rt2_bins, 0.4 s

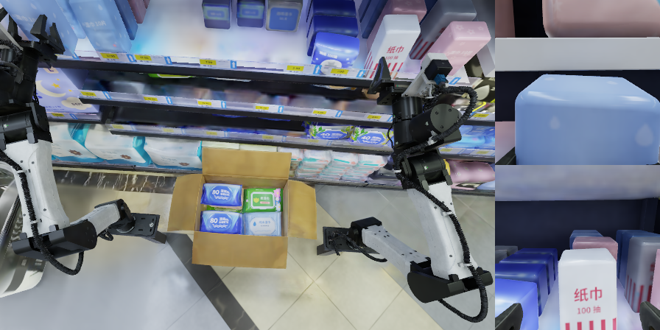R 319 -350 514, 98 2 21, 2 -100 0, 93. L 320 453 586, 94 -4 33, -4 -100 -1, 76. Camera -149 -21 966, 39 1 -92, 7 -100 2

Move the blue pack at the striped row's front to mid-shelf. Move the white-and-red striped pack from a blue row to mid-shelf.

0 124 128 115 127 134 128 0 127 86 126 129 128 128 79
